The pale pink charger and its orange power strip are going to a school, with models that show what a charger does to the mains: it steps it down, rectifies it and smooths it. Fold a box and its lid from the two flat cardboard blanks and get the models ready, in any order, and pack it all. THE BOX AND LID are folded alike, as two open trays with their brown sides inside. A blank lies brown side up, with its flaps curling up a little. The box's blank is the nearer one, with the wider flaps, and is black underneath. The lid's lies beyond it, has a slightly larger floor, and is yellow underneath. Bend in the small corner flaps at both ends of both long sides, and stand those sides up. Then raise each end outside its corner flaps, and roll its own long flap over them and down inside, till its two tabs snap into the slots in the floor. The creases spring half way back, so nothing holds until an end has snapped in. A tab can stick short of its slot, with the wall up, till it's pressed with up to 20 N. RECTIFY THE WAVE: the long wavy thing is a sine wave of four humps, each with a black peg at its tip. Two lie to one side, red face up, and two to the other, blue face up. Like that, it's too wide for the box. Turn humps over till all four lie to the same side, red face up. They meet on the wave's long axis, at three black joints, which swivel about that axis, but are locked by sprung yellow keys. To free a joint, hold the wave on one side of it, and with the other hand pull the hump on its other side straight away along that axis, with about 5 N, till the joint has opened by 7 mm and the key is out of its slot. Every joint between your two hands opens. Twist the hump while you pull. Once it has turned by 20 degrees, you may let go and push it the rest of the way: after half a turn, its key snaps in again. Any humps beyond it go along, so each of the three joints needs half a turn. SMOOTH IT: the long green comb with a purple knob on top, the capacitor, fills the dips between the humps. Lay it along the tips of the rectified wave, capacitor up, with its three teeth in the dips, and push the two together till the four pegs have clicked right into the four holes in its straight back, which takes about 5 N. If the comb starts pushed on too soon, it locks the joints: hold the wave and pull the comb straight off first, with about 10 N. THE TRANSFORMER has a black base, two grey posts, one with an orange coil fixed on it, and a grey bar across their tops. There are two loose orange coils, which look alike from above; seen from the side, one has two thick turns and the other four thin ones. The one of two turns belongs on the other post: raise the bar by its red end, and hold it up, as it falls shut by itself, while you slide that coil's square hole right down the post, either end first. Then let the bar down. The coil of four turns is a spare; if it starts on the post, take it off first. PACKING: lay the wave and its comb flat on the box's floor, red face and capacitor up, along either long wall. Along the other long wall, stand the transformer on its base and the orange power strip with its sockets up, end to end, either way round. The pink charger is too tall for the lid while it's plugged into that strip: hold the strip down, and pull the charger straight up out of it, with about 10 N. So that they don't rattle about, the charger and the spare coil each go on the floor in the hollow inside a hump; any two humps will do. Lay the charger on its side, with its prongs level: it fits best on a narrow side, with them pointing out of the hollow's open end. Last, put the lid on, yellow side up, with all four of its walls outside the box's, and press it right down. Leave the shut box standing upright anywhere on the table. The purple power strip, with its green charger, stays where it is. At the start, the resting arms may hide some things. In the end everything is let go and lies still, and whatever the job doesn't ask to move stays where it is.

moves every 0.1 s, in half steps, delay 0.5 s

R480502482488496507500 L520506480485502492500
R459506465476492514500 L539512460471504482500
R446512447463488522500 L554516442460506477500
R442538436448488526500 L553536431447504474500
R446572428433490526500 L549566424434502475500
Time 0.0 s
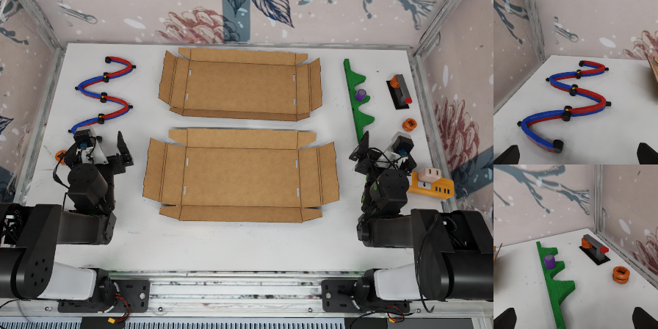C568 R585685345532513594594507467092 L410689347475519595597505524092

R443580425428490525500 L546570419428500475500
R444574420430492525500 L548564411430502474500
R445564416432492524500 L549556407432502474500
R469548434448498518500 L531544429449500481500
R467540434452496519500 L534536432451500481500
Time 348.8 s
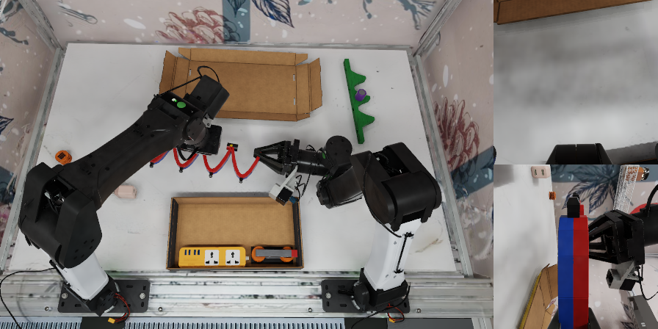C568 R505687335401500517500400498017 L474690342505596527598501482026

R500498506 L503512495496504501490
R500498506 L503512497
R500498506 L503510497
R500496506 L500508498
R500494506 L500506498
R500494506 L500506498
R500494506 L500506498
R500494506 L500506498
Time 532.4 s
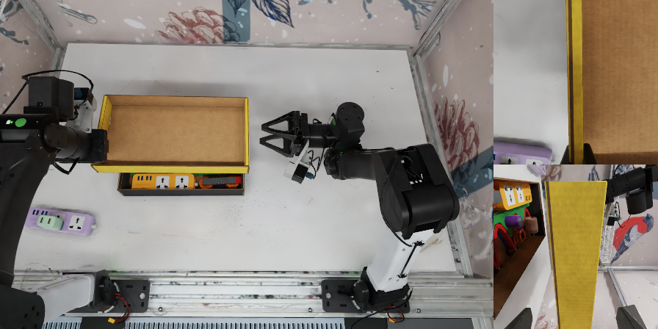C568 R508674341400500501500400499067 L418672330499594535600501500008

L500506500
L500506500
hold
hold
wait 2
R484500504500502502500
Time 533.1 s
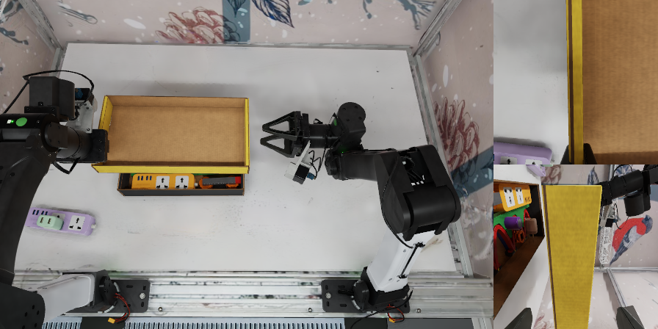C568 R508674340400500500500400499067 L419673330499594534600501500008

R473500510
R471500509499502504500
R467502508
R466506510
R468508512497502503500
R474510514
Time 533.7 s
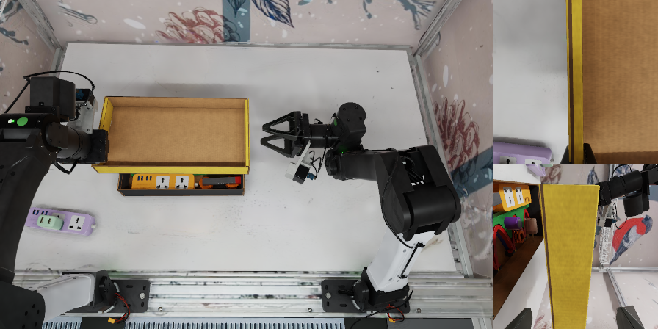C568 R508674340400499500501400499067 L419673330499594533600501500008

R476512512
R477510511
R473508508497502503500
R471510507
R477512511
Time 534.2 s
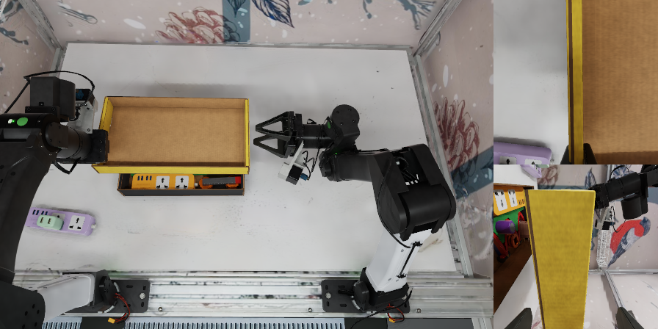C568 R504673340400498500502400499067 L419673330499594533600501500008

R482510512
R488508514
R488508514
R489510512
R489510512
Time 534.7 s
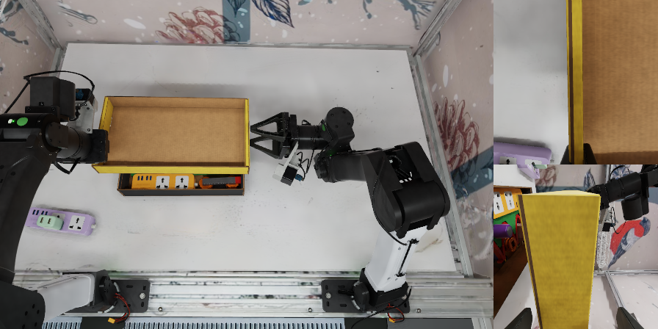C568 R501673339400497499503400500067 L419673330499594533600501500008

R489510512
R489510512
R489510512
R491510510
R495506505
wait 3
